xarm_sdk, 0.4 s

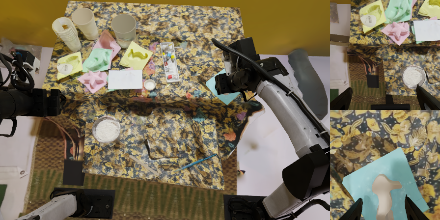R 422 -181 150, 33 7 -94, 21 -98 1, 58. L 280 352 307, 47 -2 -89, -1 -100 1, 92. Camera 74 23 816, 35 1 -94, 4 -100 0
right.set_servo_cartesian([422.2, -181.2, 150.3, 179.6, -19.9, 12.4])
right.set_gripper_position(540)
left.set_servo_cartesian([280.4, 352.1, 307.1, 179.0, -27.7, -0.1])
left.set_gripper_position(850)

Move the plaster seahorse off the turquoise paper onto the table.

right.set_servo_cartesian([417.1, -181.1, 146.2, 180.0, -18.9, 13.0])
